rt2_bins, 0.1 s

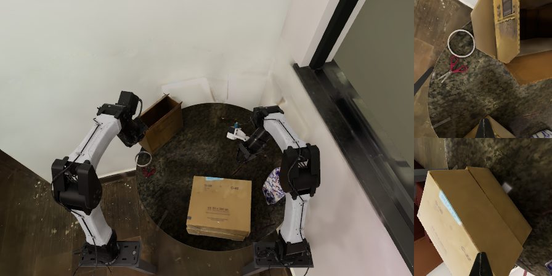R 319 -154 236, -34 51 -79, 48 -63 -61, 0. L 401 235 267, 24 -9 -97, 65 -73 22, 0. Camera -116 -15 1114, 53 -2 -85, 0 -100 2

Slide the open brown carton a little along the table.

0 128 128 128 128 128 128 255 131 131 129 130 129 130 255
